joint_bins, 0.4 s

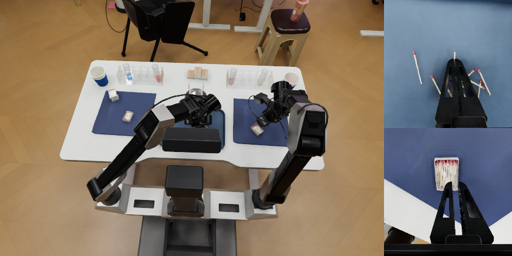R joints -3 105 -72 49 6 -37, 303 -325 69, 17 13 -98, 57 -82 -1, 8. L joints -52 144 -123 53 16 -51, 333 -43 15, 43 -4 -90, 0 -100 5, 0. Camera -177 -21 909, 47 1 -88, 2 -100 1

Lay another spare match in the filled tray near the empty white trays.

173 128 132 121 120 182 39 127 130 103 153 128 128 0
